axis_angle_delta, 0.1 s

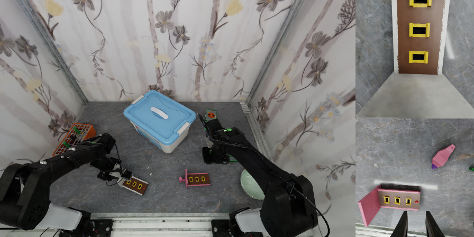R 252 -214 117, 9 8 -99, 8 -99 -7, 24. L 211 222 32, -9 -23 -97, -93 36 0, 14. Camera -57 -60 803, 63 -1 -77, 0 -100 1

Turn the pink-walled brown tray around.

right position: -1.4 2.5 0.0; rotation: -0.24 0.50 -0.83 3.7; gripper: 2.4
left gripper: 0.0
